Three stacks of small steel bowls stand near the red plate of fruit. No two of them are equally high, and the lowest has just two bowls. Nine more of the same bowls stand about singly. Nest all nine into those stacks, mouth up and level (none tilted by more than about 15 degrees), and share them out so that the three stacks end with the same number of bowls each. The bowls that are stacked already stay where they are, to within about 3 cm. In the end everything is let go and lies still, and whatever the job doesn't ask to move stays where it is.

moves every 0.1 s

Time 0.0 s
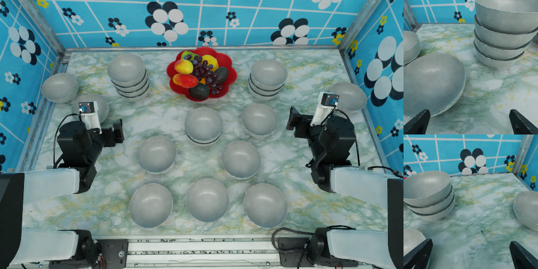C564 R584655347507532594599504491093 L425665343497544590600501503093

R499493500500499501460 L499493502500502500460
R498486500500498501460 L499486504500504501460
R492479488497494502463 L491476509497510503464
R486473477495491504484 L483464517496515505484
R481478466490486505492 L474467523492521507492
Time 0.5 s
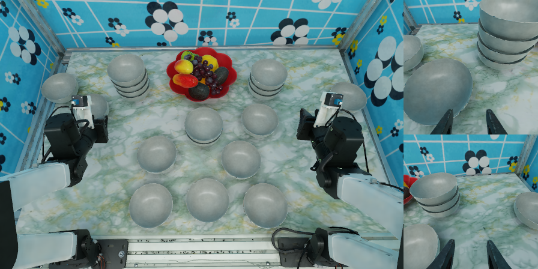C564 R581649342502534594600506495038 L419660346501548588600502498038

R478491458484483505500 L475483521486528508500
R475507453477480505500 L478498515481533510500
R471514449473477505500 L482508511479536511500
R469516446471474504500 L485508507480537513500
R468516443470472504500 L484505507483538513500
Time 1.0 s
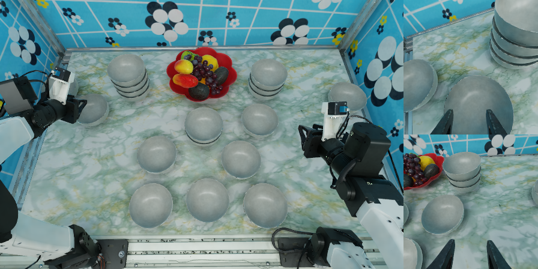C564 R575647326481553583598512515038 L404655357518565574593513466038

R466520438468469503500 L481505507485538515500
R464522434466467503500 L478507506486537516500
R461523426466465502500 L474511505486536518500
R459522421467463501500 L469514504486534519500
R465529422471467499500 L470519503488530517500
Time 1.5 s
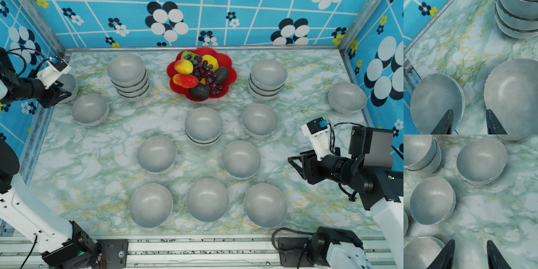C564 R564654304458578547588521543038 L390657367526579555567526431038

R471535425475472497500 L472524500490526515500
R482530448482481498500 L482522495493519510500
R490528467486488499500 L490515495496513507500
R496515484492493499500 L496506494498508504500
R497509490495495500500 L498499497499505502500
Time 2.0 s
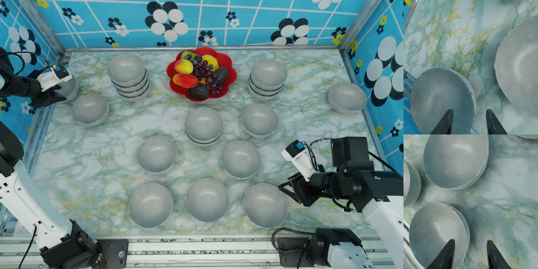C564 R559663290454585524579527555038 L384664368526585546550529418038

R497502492497497501500 L502497496499503499500
R497498493498498502500 L506496494498502497500
R497498493 L506497494498501497500
R497498493 L505497495498501497500
R496498493498498502500 L505497495498501497500
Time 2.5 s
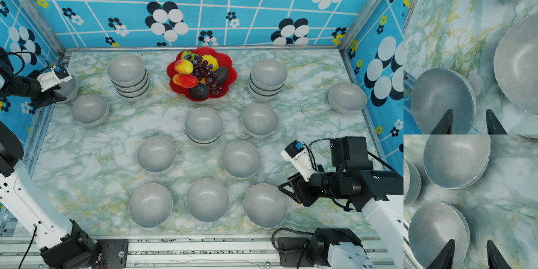C564 R559663290453585524578527556038 L384663368526585546549529418038

R496498493498498502500 L505497495498501497500
R497499493497499502500 L505497496499501497500
R497499493497499502500 L504496496499501497500
R497499493497499502500 L504496496499501497500
R497499493497499502500 L505497496499501497500
R497499493497499502500 L504497496499501497500
R497499493497499502500 L504497496499501497500
R497499493497499502500 L504497496499501497500
R497499493497499502500 L504497496499501497500
R497499493497499502500 L504497496499501497500
R497499493497499502500 L504496497
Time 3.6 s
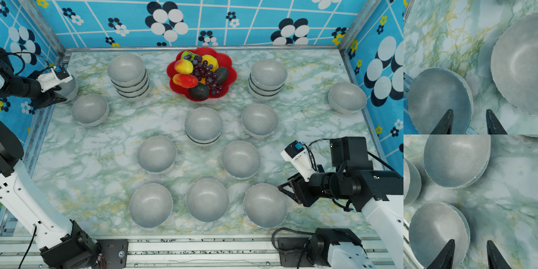C564 R559663290453585524578527556038 L385664367527586544549528417038

R496499493497498502500 L503496498
R496499494498498502500 L502496500
R497499494498499502500 L501495501
R497498494 L501495501
R497499494498499502500 L500495501
R497499494497499502500 L500495502
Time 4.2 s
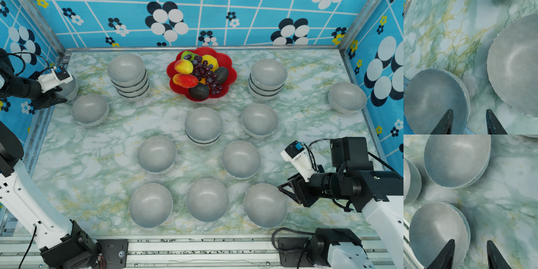C564 R559663290453585524578527556038 L385664366528586543549526417038

R497500494497499502500 L500495502
R497499494497499502500 L500495502
R497499494497499502500 L500495502
R497499494497499502500 L500495502
R494513490498499501500 L493506509503501500500
R491526487 L487517515504501500500
R490535486 L485525517504501500500
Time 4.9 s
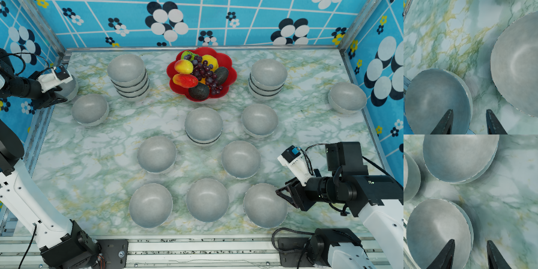C564 R557667287453585521577529557038 L384666368528585544548527417038

R491534491 L487532516503501499500
R495519501502502499493 L492521511503501500493
R498509505503502499493 L495507510504501500493
R501502506503503499500 L496497509504501501500
R502501504502502499500 L497496507504500500500
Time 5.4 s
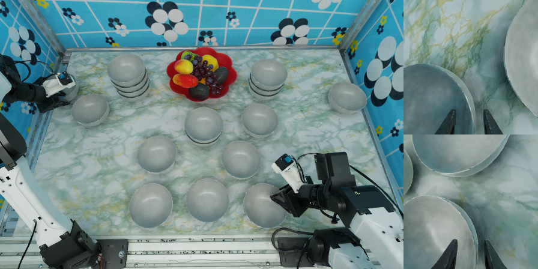C564 R555673286452585523577528557032 L382673370528585544548526417031

R502503501 L497496507503500500500
R502504499 L498497506
R502504499499501499468 L498497505502500500468
R501503499499501499468 L498498504502500500469
R501503499499501499485 L500498502501500500484
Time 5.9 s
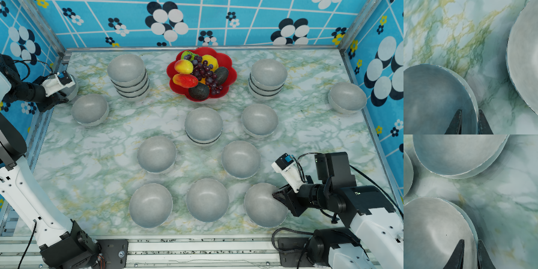C564 R555673286452585523577528557015 L382673370528585544548527417017

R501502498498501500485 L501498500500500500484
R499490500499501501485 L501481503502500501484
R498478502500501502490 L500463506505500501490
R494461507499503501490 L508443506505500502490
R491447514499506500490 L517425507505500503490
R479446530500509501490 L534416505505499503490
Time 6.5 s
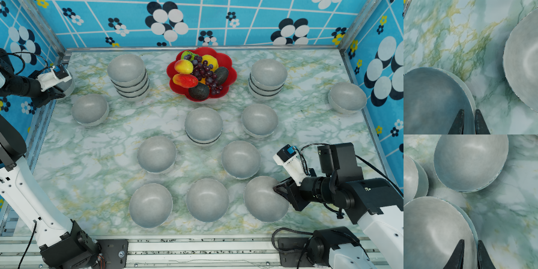C564 R553664288452584525577528557015 L382667370529585544548527417012

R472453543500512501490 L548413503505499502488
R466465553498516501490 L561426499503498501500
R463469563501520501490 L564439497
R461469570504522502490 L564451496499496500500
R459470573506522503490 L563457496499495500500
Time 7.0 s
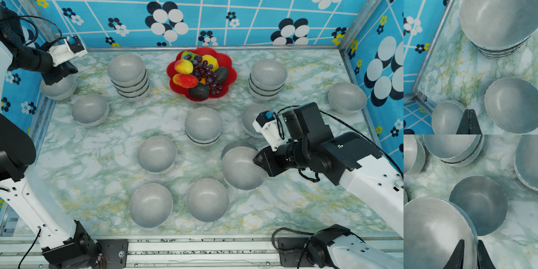C564 R538651307457587525584529545015 L408640372530583546544531416000

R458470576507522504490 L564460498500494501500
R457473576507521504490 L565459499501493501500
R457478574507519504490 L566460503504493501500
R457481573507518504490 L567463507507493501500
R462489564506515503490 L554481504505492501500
